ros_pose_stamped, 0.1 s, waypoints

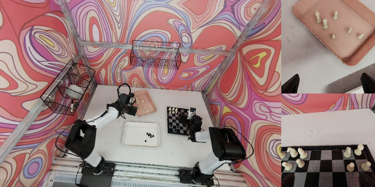R 409 -303 72, 92 -1 -40, -4 -100 -6, 91. L 394 148 132, 58 -22 -79, -35 -94 0, 91. Camera -93 53 882, 65 3 -76, 7 -100 3
right_pose: {position: {x: 0.4090, y: -0.3026, z: 0.0725}, orientation: {x: -0.837, y: 0.036, z: -0.546, w: 0.015}}
right_gripper: {position: 0.0906}
left_pose: {position: {x: 0.3937, y: 0.1478, z: 0.1324}, orientation: {x: 0.930, y: -0.169, z: 0.321, w: 0.060}}
left_gripper: {position: 0.0906}

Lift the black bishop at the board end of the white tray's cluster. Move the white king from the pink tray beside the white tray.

right_pose: {position: {x: 0.4090, y: -0.3026, z: 0.0726}, orientation: {x: -0.837, y: 0.036, z: -0.547, w: 0.015}}
left_pose: {position: {x: 0.3930, y: 0.1336, z: 0.1306}, orientation: {x: 0.932, y: -0.190, z: 0.302, w: 0.062}}
